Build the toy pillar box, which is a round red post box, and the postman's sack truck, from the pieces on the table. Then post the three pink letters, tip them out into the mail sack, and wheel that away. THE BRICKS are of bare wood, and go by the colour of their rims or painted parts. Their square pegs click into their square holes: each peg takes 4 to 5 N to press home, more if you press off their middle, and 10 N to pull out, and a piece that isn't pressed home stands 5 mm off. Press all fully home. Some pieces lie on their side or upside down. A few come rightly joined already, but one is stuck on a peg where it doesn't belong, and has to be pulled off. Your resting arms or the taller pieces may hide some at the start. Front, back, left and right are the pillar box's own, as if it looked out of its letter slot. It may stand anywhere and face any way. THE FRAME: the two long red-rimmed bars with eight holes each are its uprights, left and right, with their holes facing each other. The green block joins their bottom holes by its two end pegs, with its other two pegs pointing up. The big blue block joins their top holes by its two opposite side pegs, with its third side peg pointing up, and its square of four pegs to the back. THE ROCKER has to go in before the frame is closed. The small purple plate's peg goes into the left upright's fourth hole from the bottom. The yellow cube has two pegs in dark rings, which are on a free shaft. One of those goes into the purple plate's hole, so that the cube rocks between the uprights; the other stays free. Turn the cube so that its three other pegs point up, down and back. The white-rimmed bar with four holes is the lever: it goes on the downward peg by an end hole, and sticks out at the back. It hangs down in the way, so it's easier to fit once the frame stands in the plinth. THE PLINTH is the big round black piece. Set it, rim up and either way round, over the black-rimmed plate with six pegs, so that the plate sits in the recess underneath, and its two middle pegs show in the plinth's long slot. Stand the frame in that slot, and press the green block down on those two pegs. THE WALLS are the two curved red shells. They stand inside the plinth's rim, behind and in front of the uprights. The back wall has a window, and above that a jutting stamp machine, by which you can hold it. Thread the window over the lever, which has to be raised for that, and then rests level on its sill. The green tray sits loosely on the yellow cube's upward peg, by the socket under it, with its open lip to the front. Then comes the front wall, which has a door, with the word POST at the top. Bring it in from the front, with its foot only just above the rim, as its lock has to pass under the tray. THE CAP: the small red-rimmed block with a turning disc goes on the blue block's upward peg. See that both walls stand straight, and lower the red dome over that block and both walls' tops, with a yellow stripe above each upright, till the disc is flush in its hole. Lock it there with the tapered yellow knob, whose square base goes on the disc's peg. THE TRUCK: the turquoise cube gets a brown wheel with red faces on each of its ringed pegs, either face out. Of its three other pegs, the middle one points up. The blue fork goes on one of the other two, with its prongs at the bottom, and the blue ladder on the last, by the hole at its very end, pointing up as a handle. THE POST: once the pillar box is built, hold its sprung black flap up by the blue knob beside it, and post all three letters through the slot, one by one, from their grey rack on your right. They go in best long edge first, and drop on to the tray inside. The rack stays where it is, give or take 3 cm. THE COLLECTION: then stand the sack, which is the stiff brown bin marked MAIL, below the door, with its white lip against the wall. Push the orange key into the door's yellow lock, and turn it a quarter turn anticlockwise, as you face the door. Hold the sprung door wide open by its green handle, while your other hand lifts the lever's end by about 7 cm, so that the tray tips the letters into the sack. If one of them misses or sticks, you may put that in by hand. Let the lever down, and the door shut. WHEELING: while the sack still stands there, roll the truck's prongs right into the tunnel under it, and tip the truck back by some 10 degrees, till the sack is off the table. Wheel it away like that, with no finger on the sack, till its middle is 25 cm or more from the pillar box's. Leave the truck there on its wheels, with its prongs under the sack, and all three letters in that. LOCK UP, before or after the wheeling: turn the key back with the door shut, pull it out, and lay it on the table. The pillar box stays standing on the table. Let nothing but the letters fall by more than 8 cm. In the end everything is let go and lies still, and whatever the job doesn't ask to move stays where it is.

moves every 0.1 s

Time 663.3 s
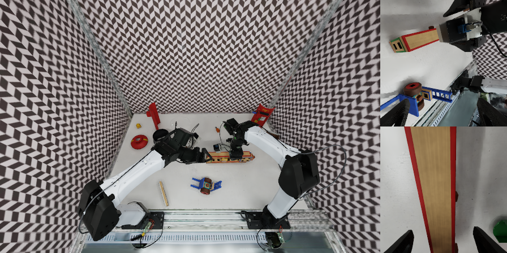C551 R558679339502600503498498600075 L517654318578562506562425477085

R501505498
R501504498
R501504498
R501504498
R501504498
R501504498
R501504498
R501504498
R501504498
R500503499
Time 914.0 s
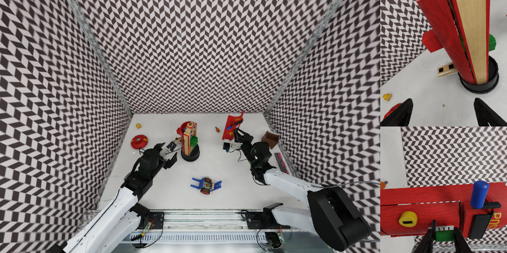C551 R559647357471503596500400503027 L472654334534542584577540450077

R449498426502463501490 L497504501500506500500
R455502427502464501490 L496506500500512500500
R459505429502466501490 L496509499500516500500
R463507439502470501490 L501517501502520499500
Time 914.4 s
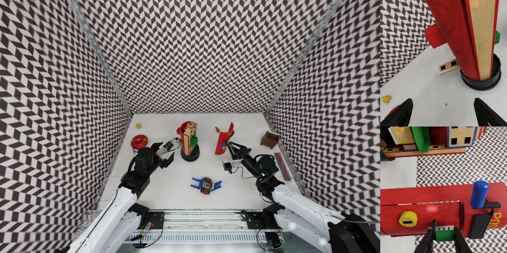C551 R547649336441502581500400502027 L468656335538542582574540445077

R464507447501473501490 L506525504503522499500
R465502472501481501490 L510532507503518499500
R466497493502488502490 L512529509504514498500
R470493507503494502490 L512521508506510498500
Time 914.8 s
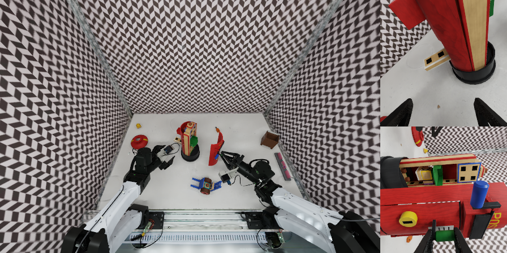C551 R536656327426508567496400508027 L469669337549545574565537434077

R473483514506498504490 L508514509507506498500
R478473513509500506490 L505511507507504498500
R481469512511501507490 L504512506506503498500
R485474510510502506490 L503511504505502498500
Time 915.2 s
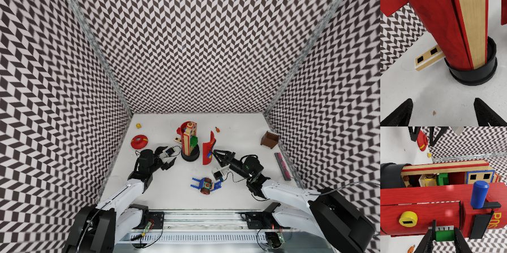C551 R528657331424509565495400508027 L471675339552543574563538433077

R487478509508502506490 L502510503504502499500
R488478508508502506490 L502507501504501499500
R489477507508502506490 L502507500504502499500
R490476506507501506490 L502509499502502499500
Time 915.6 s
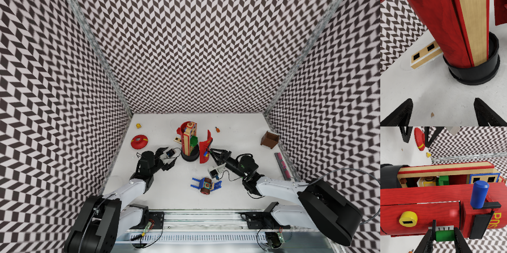C551 R524658333425508565496400507027 L471679340552541575563540434077

R492476505507501505490 L502509499
R493477505507501505490 L502507498
R493479504506501505490 L502506497
R493480503506501505490 L502506497
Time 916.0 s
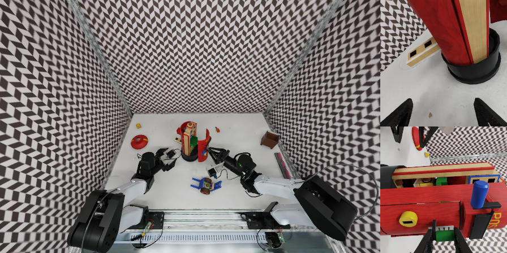C551 R522658335425507566496400506027 L471681340552540575564540434077

R494480503506501505490 L502506497
R495479502506501505490 L502505497
R497478501506501505490 L502505497
R498478501506501505490 L502504497
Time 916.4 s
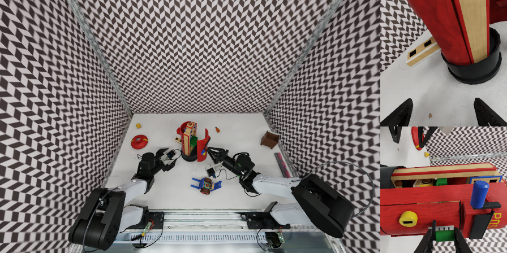C551 R521658335425507566496400506027 L471681340552540575564541434077

R498479500506500504490 L502504497
R498479500505500504490 L502504496
R498479500505500504490 L501505496
R498479500505500504490 L501504496
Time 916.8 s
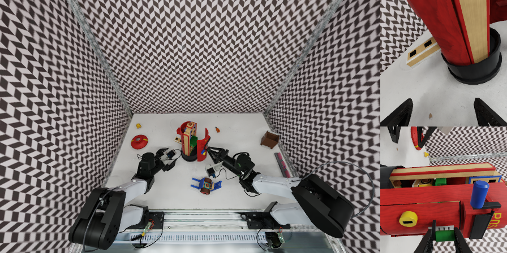C551 R521657335425506566497400506027 L471681340552540576564541435077

R498480500505500504490 L502505496
R499481500505500504490 L502505496
R499482499505500504490 L501505496
R499484499504500504490 L501505496
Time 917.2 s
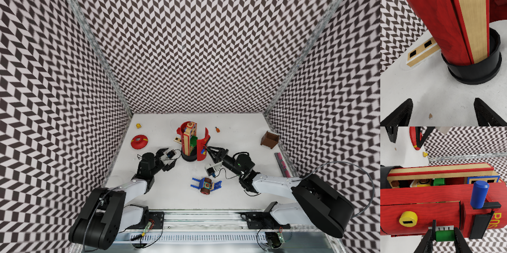C551 R521657335425506566497400505027 L471681340552539576564541435077

R499484499504500504490 L501505496
R499484499504500504490 L501505496
R499484499504500504490 L501505496
R499483499504500504490 L501505496
R499485499504500503490 L501505496
R500487499503500503490 L501505496
R501489499503501502490 L501504497
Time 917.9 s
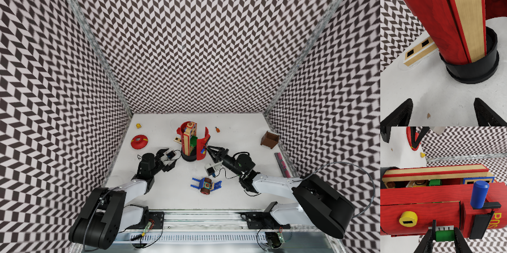C551 R521655335425504566498400504027 L471681339553540575563541434077

R501491499502501502490 L500502499
R501491499502501502490
R501492500
R501493500
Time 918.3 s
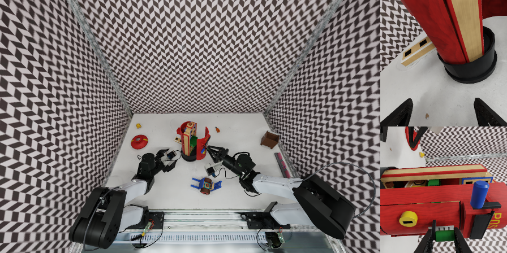C551 R521654335425503566499400503027 L472682339554540574562540433077

R501493500
R501493500
R501493500
R501493500
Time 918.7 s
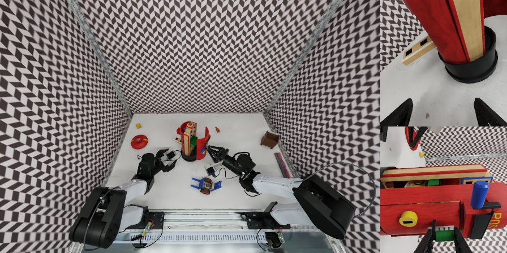C551 R521654335425503566499400503027 L471682339554540574563540433077

R501493500
R500494500
R500497500
hold
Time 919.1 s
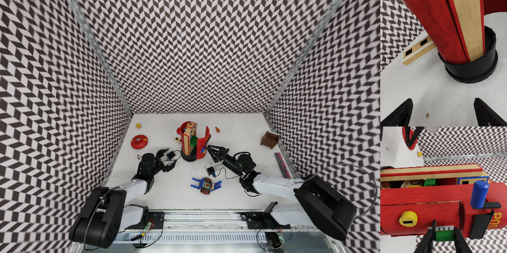C551 R521653335425501567500400502027 L471682339554540574563540433077

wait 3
R500500501
R500500503
R498500504501498500490
R497500504
R496502505501497500490
R495505504500496500490
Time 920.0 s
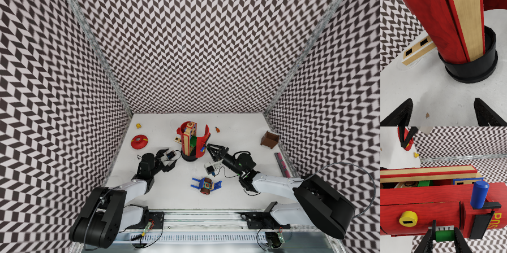C551 R520651336425498566502400499027 L471682339554540574563540433077

R495506504500496499490
R496506504500497499490
R497505503500497499490
R498506503
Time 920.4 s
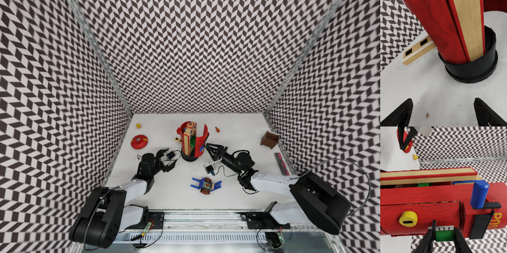C551 R519650337423497564502400498027 L471682339554540574563540433077

R499507502
R499507502
R500508502
R500508502
R500508502
R500508502
R500508502
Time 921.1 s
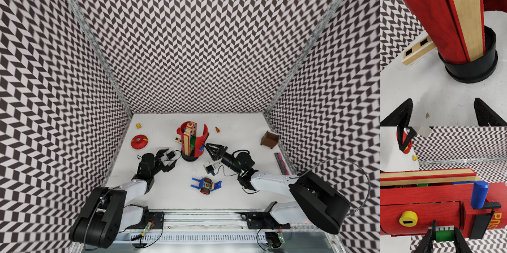C551 R518650337423497563503400498027 L471682339554540574563540433077

R500508502
R500507502
R500505501
R500502501
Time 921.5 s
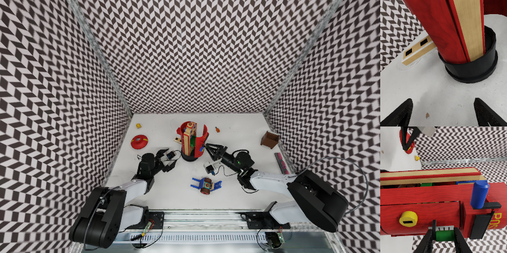C551 R518652337422498563502400499027 L471682339554540574563540433077

hold
hold
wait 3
R496502502
R494502503
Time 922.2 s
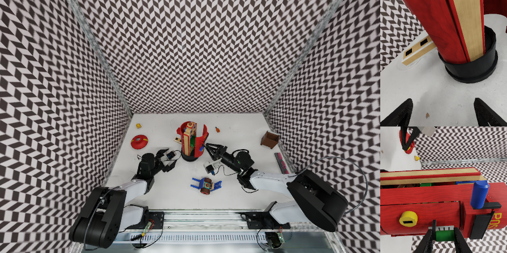C551 R518652338422498563501400499027 L471682339554540574563540433077

R493502503
R493502502500499500490
R492502502
R492501500
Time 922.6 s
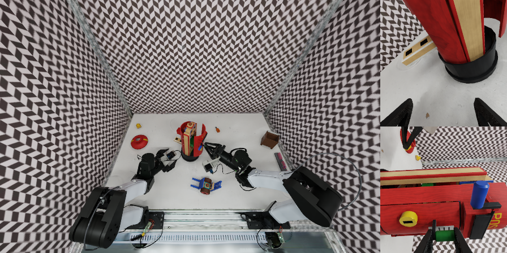C551 R517653339422499563501400500027 L471682339554540574563540433077

R492499499
R492497498
R494497499
R496498499
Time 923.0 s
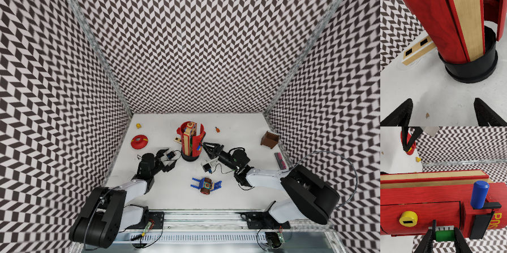C551 R515653339421499562501400500027 L471682339554540574563540433077

R498498499
R498498499
R498498499
R498498499
R498498499
R498498498
R498498499
hold
